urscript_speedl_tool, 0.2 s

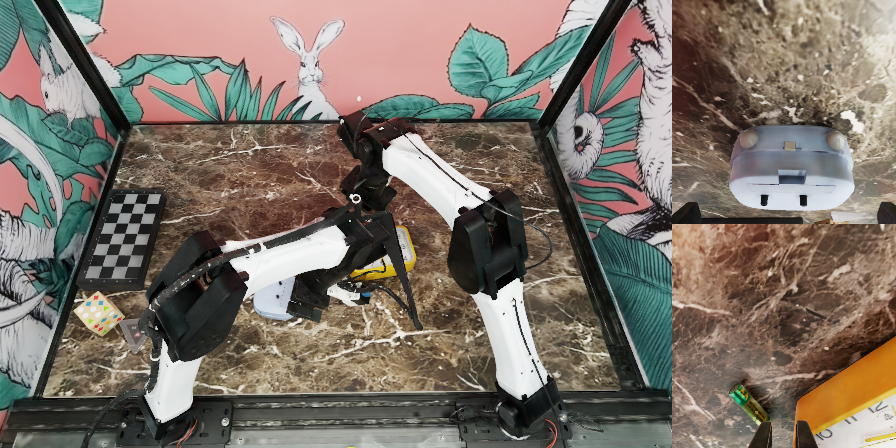R 57 753 497, -13 99 8, 79 15 -59, 13. L -68 766 313, -42 90 9, -17 2 -99, 95. Camera 836, 0 85 52, 100 0 0

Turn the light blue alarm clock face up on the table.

speedl(in_tool([0.000, 0.000, 0.000, 0.00, 0.00, 0.00]), a=5) # right
rq_move(221) # right
speedl(in_tool([0.017, 0.002, 0.080, 0.10, 0.07, 0.03]), a=5) # left
rq_move(0) # left
